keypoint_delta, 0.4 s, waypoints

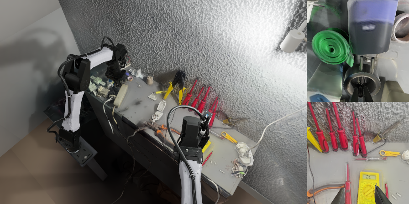R 194 787 369, 45 61 65, 81 3 -58, 37. L -209 948 745, 1 100 0, 94 -1 -33, 5. Camera 986, 0 84 54, 100 0 0

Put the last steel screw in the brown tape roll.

R467557558527480503517476505 L511440503512500489484500499
